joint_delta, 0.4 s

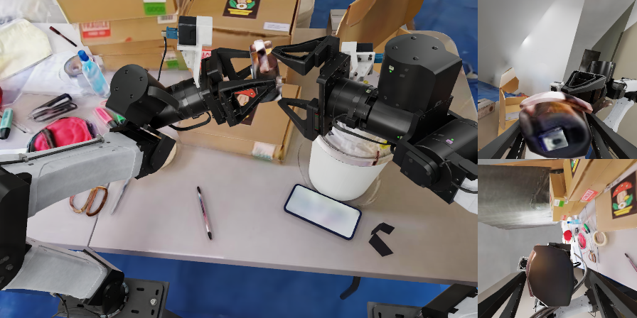R joints 37 70 58 0 -19 88, 290 -8 344, 53 83 -18, -13 -13 -98, 93. L joints -25 83 42 64 47 -32, 298 23 351, 26 -93 26, -95 -19 26, 81. Camera -75 0 718, 51 10 -86, 10 -99 -6

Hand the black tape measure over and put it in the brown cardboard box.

R511544534531512501501 L500500500500500500490
